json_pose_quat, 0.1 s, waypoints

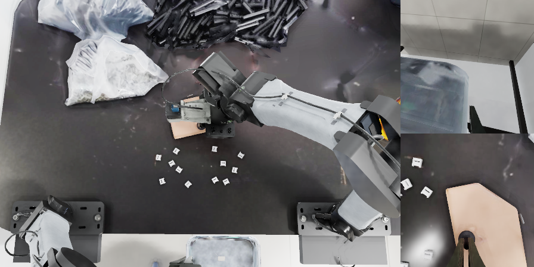R 211 -4 33, -3 41 -91, 100 6 -1, 7. L -97 27 -59, 47 -18 -87, -1 98 -21, 6. Camera 1 1 865, 22 0 -98, 1 -100 0
{"right": {"position": [0.211, -0.004, 0.033], "rotation": [0.153, -0.672, -0.710, -0.141], "gripper": 0.007}, "left": {"position": [-0.097, 0.027, -0.059], "rotation": [0.238, -0.028, 0.966, -0.100], "gripper": 0.006}}

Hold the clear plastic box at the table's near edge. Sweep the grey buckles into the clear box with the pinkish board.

{"right": {"rotation": [0.151, -0.677, -0.706, -0.142], "gripper": 0.003}, "left": {"position": [-0.074, 0.031, -0.069], "rotation": [0.260, -0.033, 0.961, -0.090], "gripper": 0.000}}
